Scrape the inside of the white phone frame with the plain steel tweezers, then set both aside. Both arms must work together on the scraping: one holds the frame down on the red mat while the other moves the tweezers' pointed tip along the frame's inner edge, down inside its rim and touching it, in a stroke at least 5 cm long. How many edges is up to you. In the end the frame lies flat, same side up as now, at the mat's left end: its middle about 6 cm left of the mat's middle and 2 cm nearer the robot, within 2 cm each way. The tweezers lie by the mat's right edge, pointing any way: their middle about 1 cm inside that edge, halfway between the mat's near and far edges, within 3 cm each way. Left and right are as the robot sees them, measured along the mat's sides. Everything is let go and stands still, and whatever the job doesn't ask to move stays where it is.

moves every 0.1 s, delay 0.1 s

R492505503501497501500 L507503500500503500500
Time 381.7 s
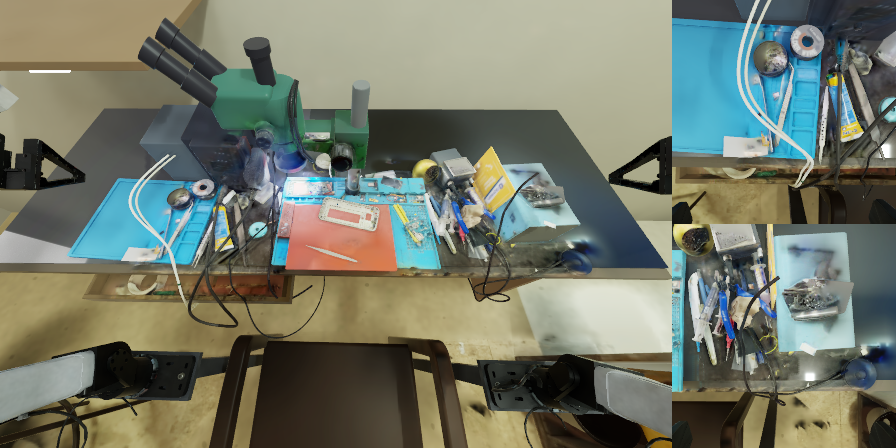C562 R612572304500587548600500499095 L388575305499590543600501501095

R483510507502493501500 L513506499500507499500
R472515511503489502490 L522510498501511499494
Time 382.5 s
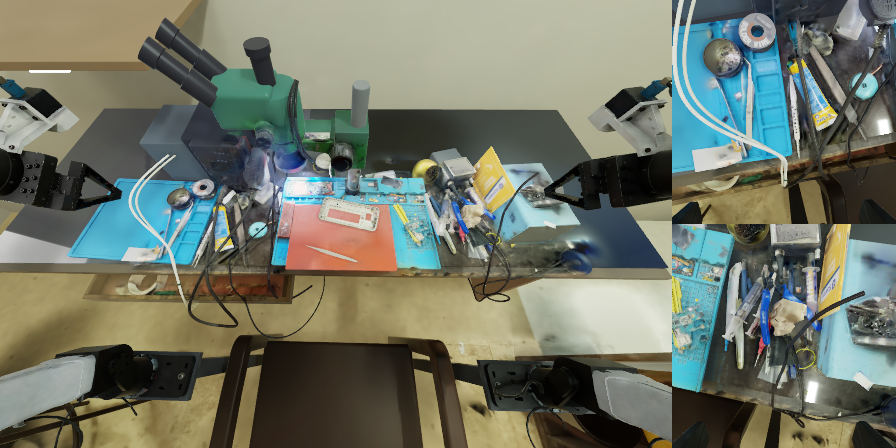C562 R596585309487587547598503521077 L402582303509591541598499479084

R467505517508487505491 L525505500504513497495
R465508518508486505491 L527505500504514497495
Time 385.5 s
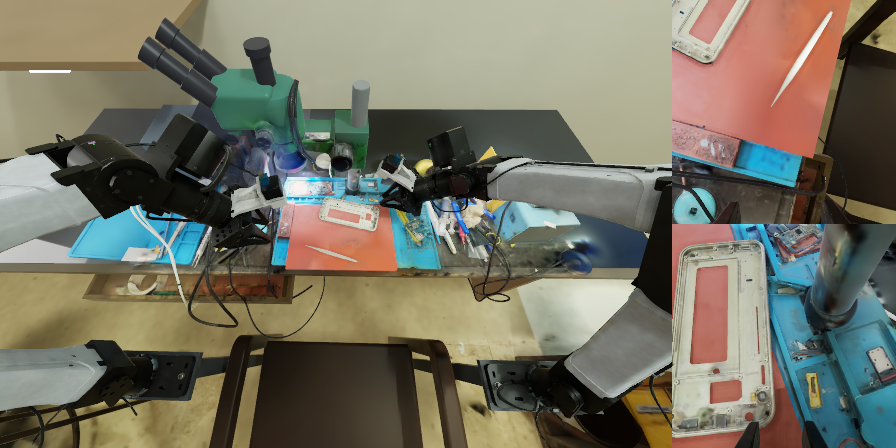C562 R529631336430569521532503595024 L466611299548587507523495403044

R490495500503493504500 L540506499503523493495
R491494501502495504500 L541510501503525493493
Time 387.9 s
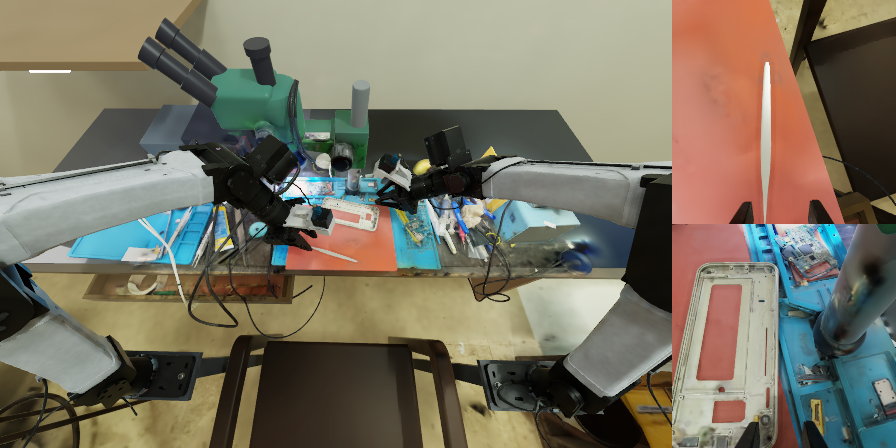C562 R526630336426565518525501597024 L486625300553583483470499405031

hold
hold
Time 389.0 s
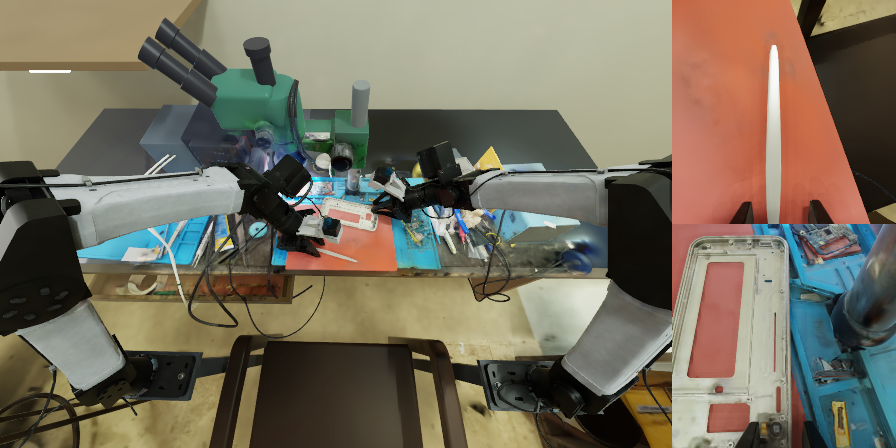C562 R524638334426565518525501597024 L490638301552583480470496405031

R504514496497502496500 L500516500502498502500
R505514496496502496500 L498515498501498503500
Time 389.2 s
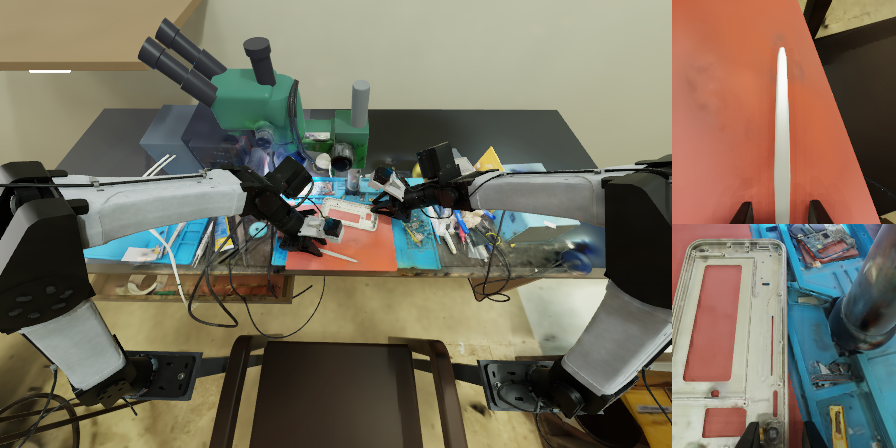C562 R524638335426564519525501597024 L491639302554582481470498405031

R505514496496502496500 L496515497500498505500
R505514496496502496500 L495515496500498505500
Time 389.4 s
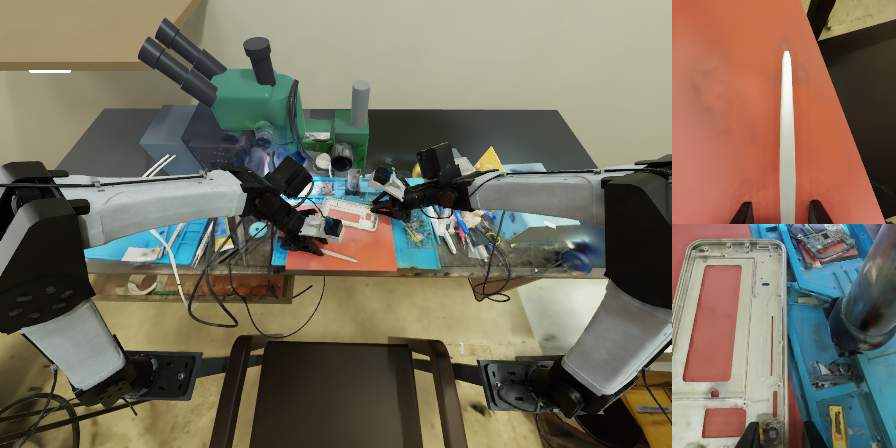C562 R524638335426564519525501597024 L491639302555582482470499405031

R505514496496501496500 L495515496500498505500
R504514495496501496500 L495515496500498505500
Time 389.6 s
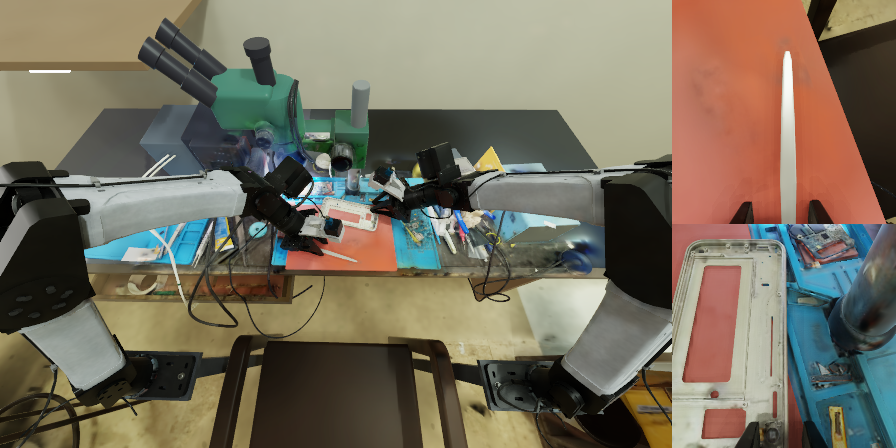C562 R524638335425564519525501597024 L491639302555581482470499405031

R504513495496501496476 L494515496500499506470
R504513495496501496476 L493514495499499506470
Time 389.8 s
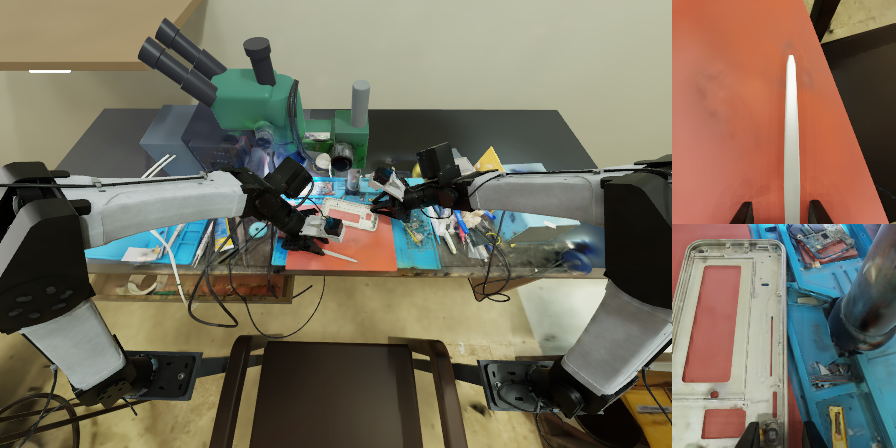C562 R523638334425564518525501597017 L492639303556581484471501404021

R506513498497502496492 L491514492498499507489
R506513496496501496500 L491514491497499507493
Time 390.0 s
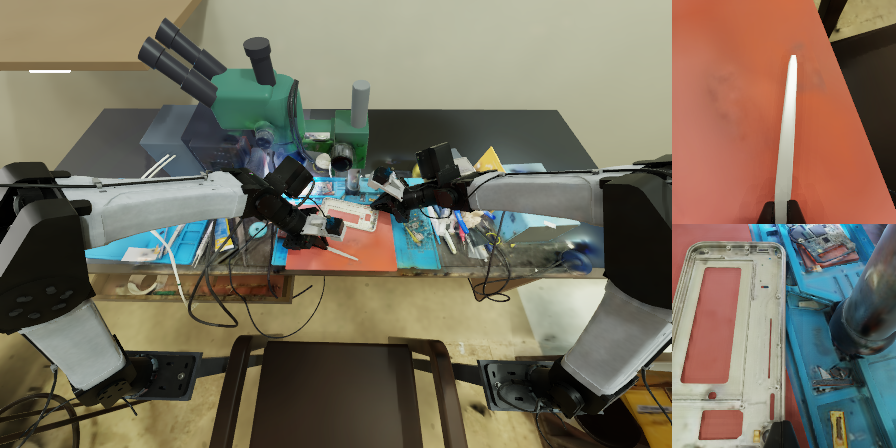C562 R523638335425564519525501597001 L493639304557581485471503404008

R506513496496501496500 L491514491497500506493
R506513496496501496500 L490513491497500506493
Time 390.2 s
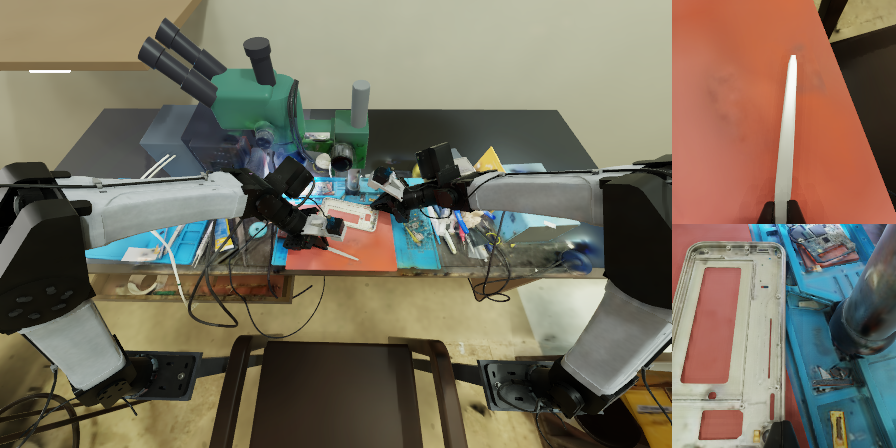C562 R523638335425564519525501597001 L493639304557581485471503404008

R505508498498500497500 L491509493497500505493
R504503501499499499499 L492505495497501503493
R502486502500500499500 L494489497498501503493
R499469502502501499500 L495472499500500503493
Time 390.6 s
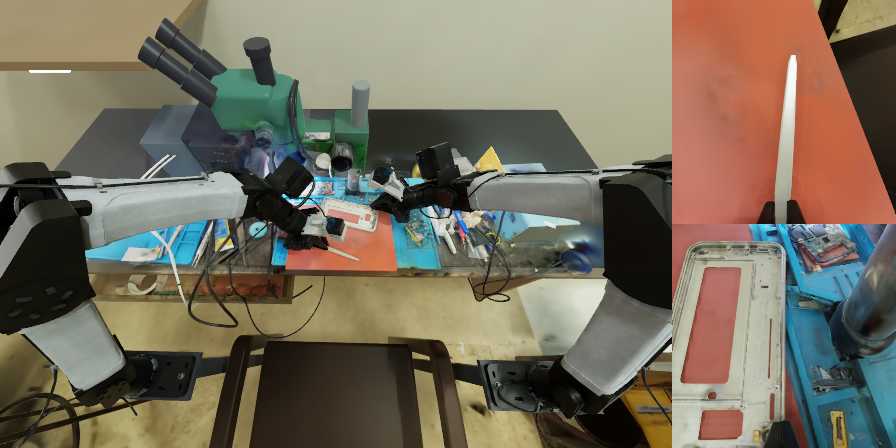C562 R523638335425564519525501597001 L493639304557581485471503404008

R497467490501503499499 L491461495499498501493
R497466481502506500500 L491451494499495497493
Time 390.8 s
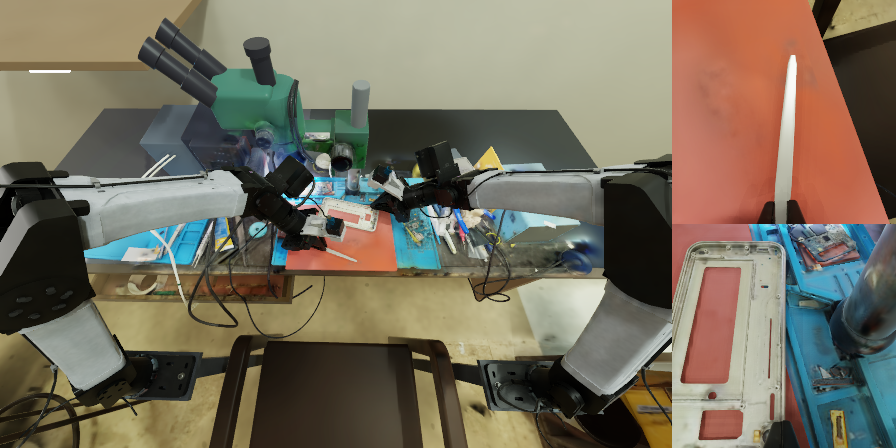C562 R523638335426565518525502597001 L491639302553583483471499404008

R494470469503509501500 L493449500503489490493
R490473464504512503499 L498451507506483484493
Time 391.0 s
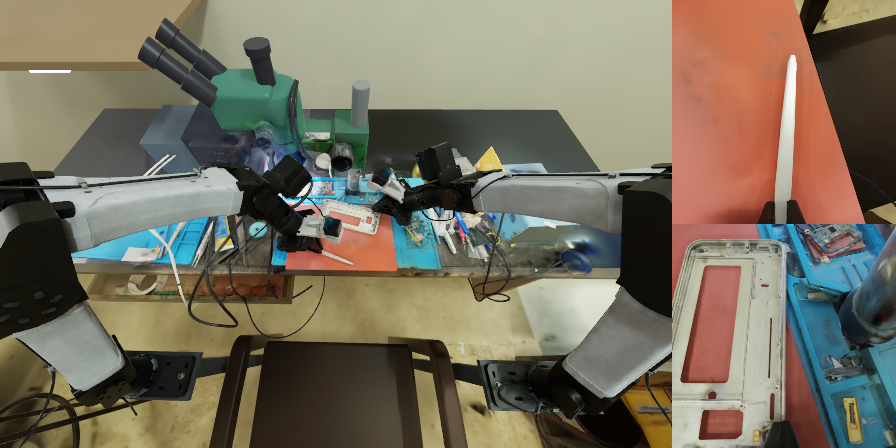C562 R524637330429568520529502596001 L489636300551584482474495404008

R486476470505512505499 L503456514509479481493
R485479478506512507499 L509458522511477479493
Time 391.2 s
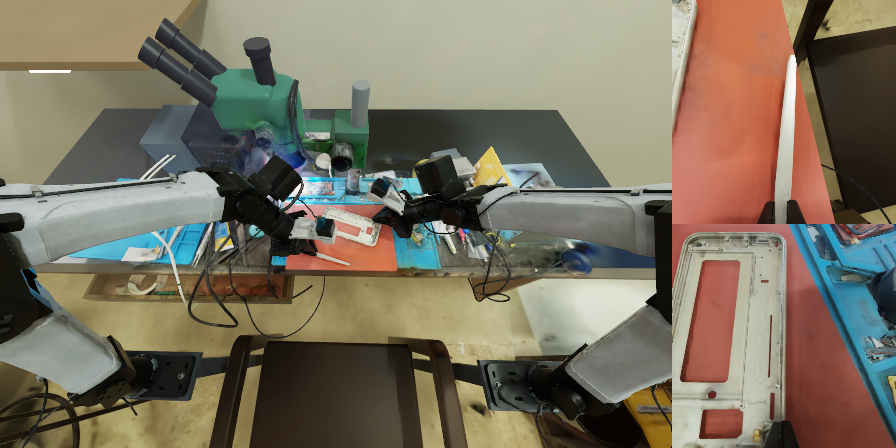C562 R524638322432570522534503594001 L486634297554583485481495402008

R489486493505509507499 L514456527513476477493
R492495500503505506499 L518452529514476476493
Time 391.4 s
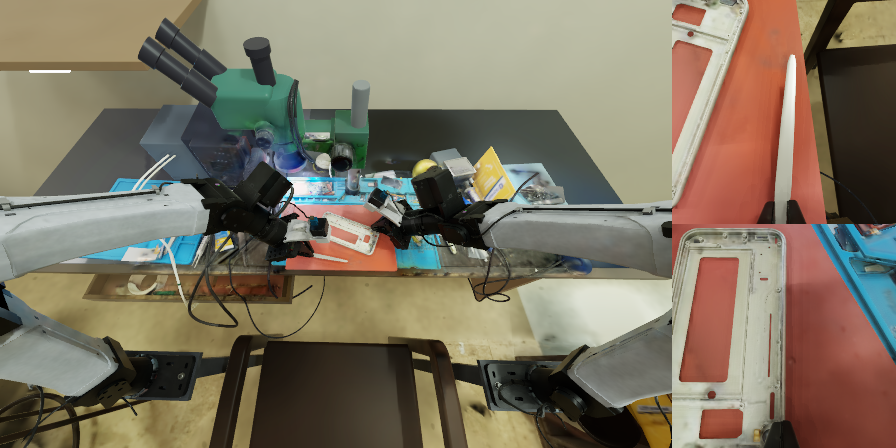C562 R523638318434570527539501592001 L484633297559581493492496400008

R493499502502502505499 L520448533514476475493
R493502501502500505499 L521446537514477474493
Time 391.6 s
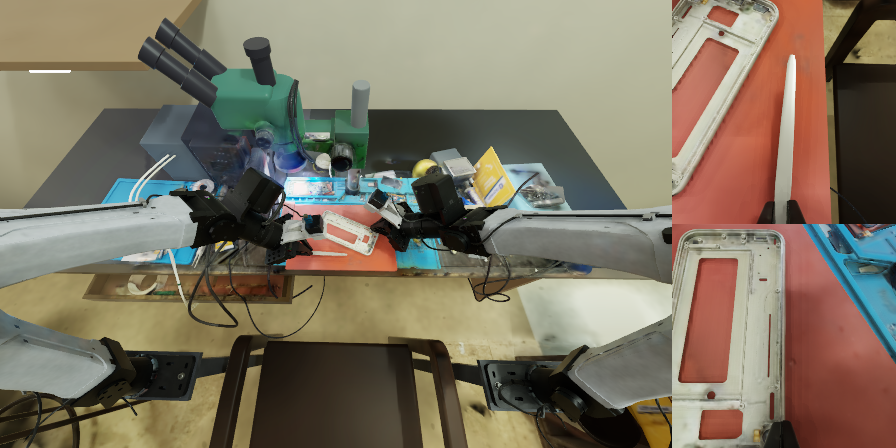C562 R522638318433568530542501591001 L484633298563578502505499400008

R494503500501499504499 L521446540514477474493
R495503498 L520445541514477474493
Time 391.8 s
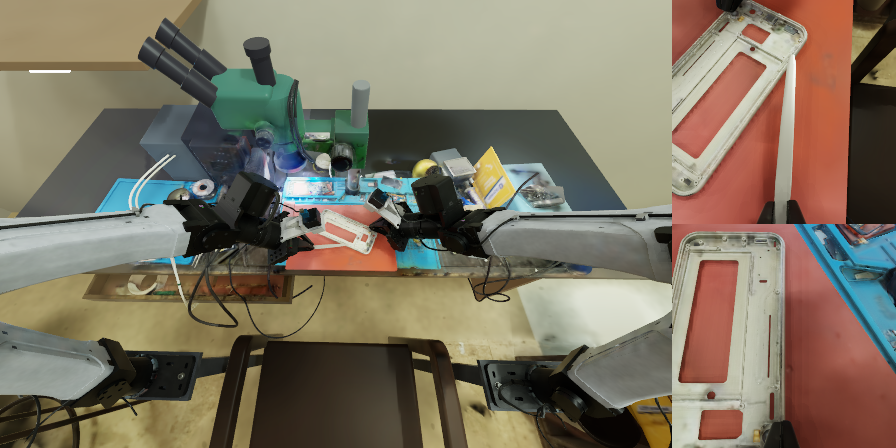C562 R522638319432566532542500591001 L485631301567573512516501401008

R497503497 L520449544514476475493
R499503495 L520451546513476476493
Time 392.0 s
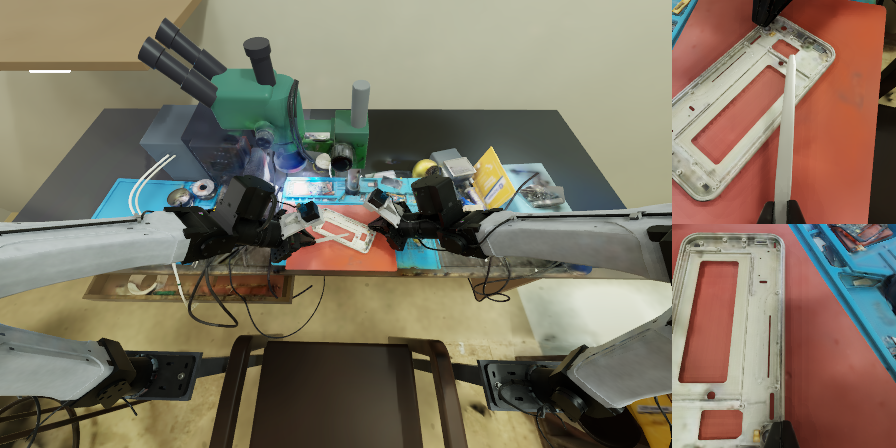C562 R521638319431565532542500591001 L486631305569569521528501404008

R499504495 L520449549514476476493
R499503495 L520450550514476476493
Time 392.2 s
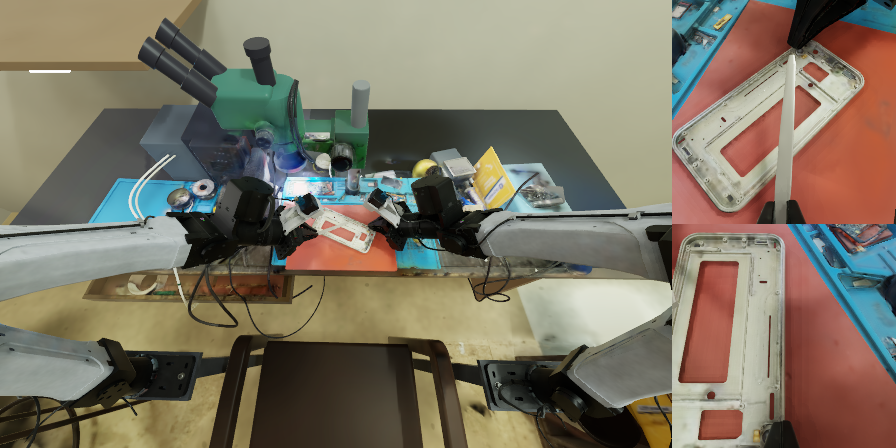C562 R521638319431565532542500591001 L487629310570564532539502408008

R499504495 L518457545513477477493
R499503495 L516461540512478478493
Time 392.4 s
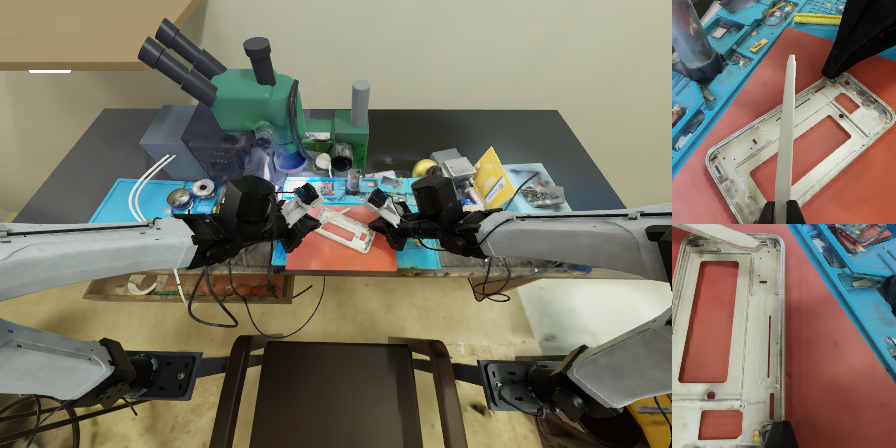C562 R521638319431565532542500591001 L489627315570559542550502413008

R500503495 L514469532512483480493
R500503495 L513474526512488483493
